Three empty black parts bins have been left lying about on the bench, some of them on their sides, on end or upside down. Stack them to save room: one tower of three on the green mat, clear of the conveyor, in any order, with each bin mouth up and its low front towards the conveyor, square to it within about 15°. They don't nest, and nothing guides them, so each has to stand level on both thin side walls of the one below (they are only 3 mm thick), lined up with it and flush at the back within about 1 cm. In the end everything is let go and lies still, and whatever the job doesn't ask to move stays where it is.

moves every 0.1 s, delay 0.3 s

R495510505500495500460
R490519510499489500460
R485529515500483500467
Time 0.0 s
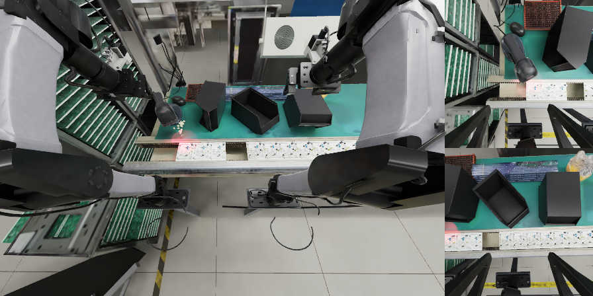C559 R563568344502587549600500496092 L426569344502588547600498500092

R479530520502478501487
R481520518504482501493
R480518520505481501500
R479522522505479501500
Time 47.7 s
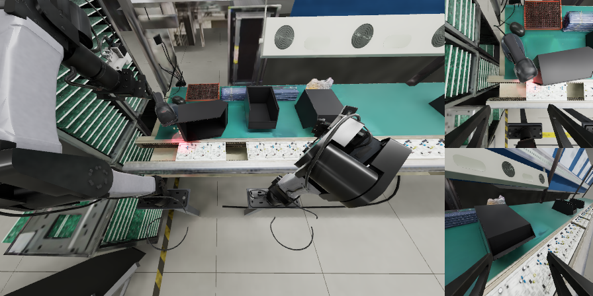C559 R621604342563515576577487438090 L426569344502588547600498500092

R508493502518490526500
R507494501518490526500
R507495500517490527500
R506495499517490527500
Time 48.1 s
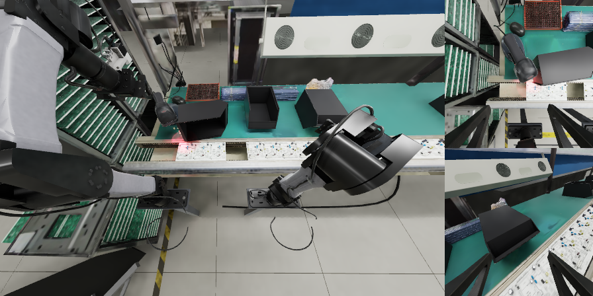C559 R625606341556517581580516442091 L426569344502588547600498500092

R507492499516490527500
R506493498516490527500
R506494498515490528500
R505497497514490529500
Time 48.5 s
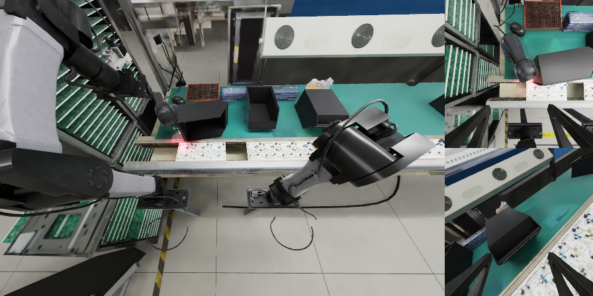C559 R628607339548518586574544450091 L426569344502588547600498500092

R505497498514490529500
R505499498513490529500
R504501500512489530500
R505501500512489529500
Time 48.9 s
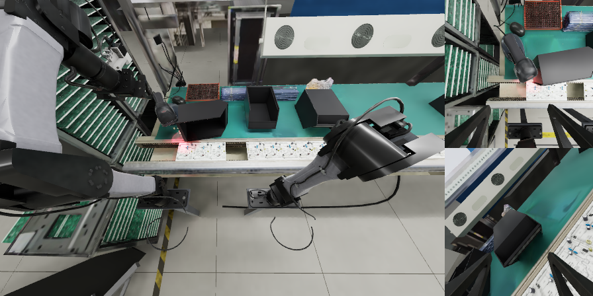C559 R631608338540516590563567461091 L426569344502588547600498500092

R505501502512489529500
R505502504511489530500
R505501509511489529500
R507498514510489527500
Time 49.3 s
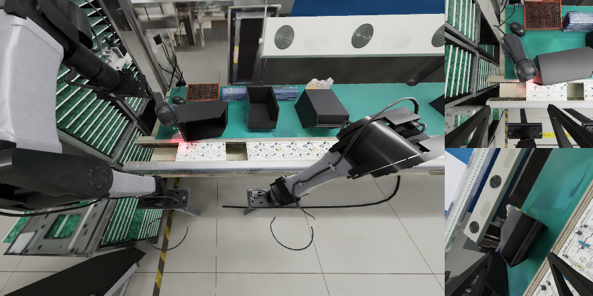C559 R634610338530515594544585473091 L426569344502588547600498500092

R506499516509489524500
R505498517508490519500
R501497517506491515500
R499495515505492511500
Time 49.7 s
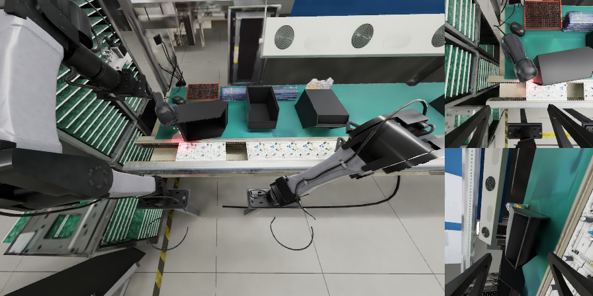C559 R637614341520513597519597483091 L426569344502588547600498500092

R500494511504493508500
R501495510504493506500
R501497509504493506500
R500498510503493506500
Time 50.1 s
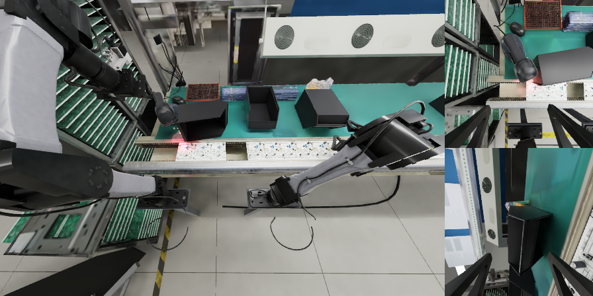C559 R638616345514512598505599488091 L426569344502588547600498500092

R500497510503494505500
R500495508503494504500
R499494506503495502500
R499494503502495501500
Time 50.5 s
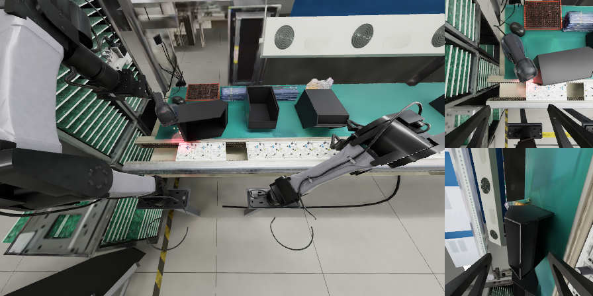C559 R639618347511510599499599490091 L426569344502588547600498500092

R499493502502495501500
R499494502502495501500
R499494502502495501500
R499496502501497500500
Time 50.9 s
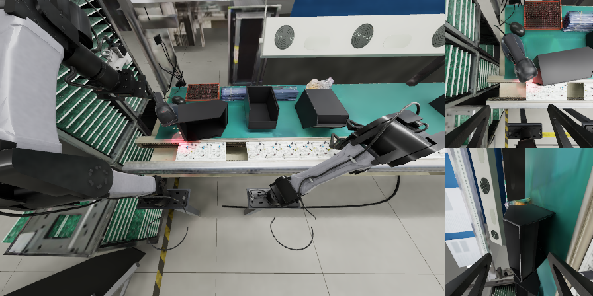C559 R639618348510509599497600491091 L426569344502588547600498500092

R499498501
hold
hold
hold
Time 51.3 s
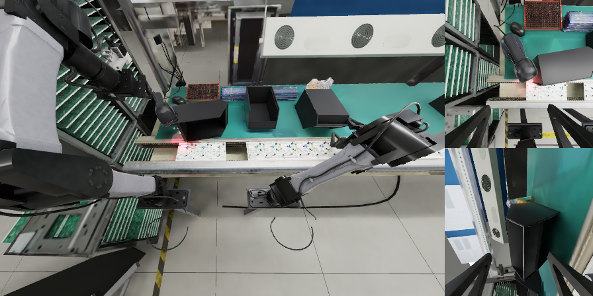C559 R639616349507508599497600492091 L426569344502588547600498500092

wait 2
R501502509499499501500
R502503518
R502506526
R502511528
